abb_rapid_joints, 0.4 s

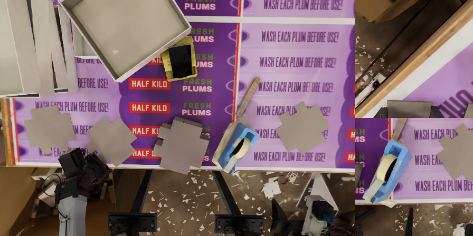R joints -12 77 98 -84 -6 -11, 273 -269 306, 48 1 -88, 1 -100 -1, 92. L joints 23 103 62 -49 -2 -111, 273 353 13, -3 3 -100, 72 69 0, 40. Camera 576 43 846, -14 0 -99, 2 -100 -1
T_ROB_R: MoveAbsJ [-11.7,76.6,98.4,-84.1,-6.0,-10.5], vmax, fine, tool0;
T_ROB_R: g_MoveTo 92.2;
T_ROB_L: MoveAbsJ [22.9,103.1,61.6,-49.3,-2.3,-110.7], vmax, fine, tool0;
T_ROB_L: g_MoveTo 39.6;

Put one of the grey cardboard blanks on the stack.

T_ROB_L: MoveAbsJ [22.6,102.5,63.4,-52.4,-1.6,-110.5], vmax, fine, tool0;
T_ROB_L: g_MoveTo 32.1;
